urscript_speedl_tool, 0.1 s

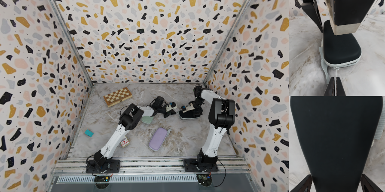R 407 825 521, 2 100 -4, -12 4 99, 76. L 261 843 526, 94 35 -4, -3 -2 -100, 2. Camera 870, 1 77 64, 100 -1 0

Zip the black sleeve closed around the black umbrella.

speedl(in_tool([0.023, 0.004, -0.001, -0.01, 0.08, -0.09]), a=5) # right
rq_move(157) # right
speedl(in_tool([0.018, -0.016, 0.040, -0.04, -0.02, 0.01]), a=5) # left
rq_move(255) # left
